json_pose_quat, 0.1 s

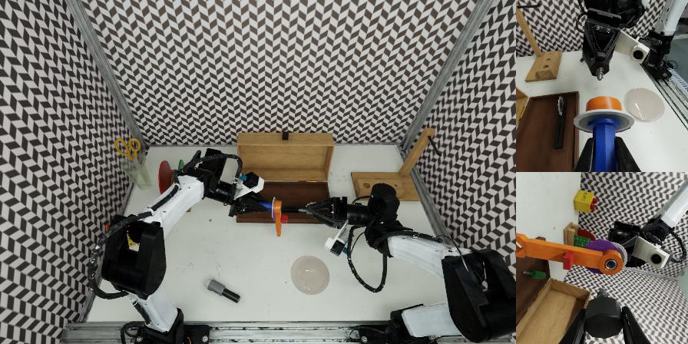R 286 -83 211, 18 98 -8, -22 12 97, 32. L 300 51 213, -14 -92 -37, -99 16 -3, 21. Camera -119 57 879, 63 1 -77, 0 -100 -2
{"right": {"position": [0.286, -0.083, 0.211], "rotation": [0.145, -0.022, 0.734, 0.664], "gripper": 0.032}, "left": {"position": [0.300, 0.051, 0.213], "rotation": [0.419, 0.529, -0.637, 0.374], "gripper": 0.021}}

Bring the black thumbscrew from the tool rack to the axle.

{"right": {"position": [0.285, -0.067, 0.220], "rotation": [0.156, -0.042, 0.722, 0.673], "gripper": 0.000}, "left": {"rotation": [0.419, 0.529, -0.636, 0.373], "gripper": 0.000}}
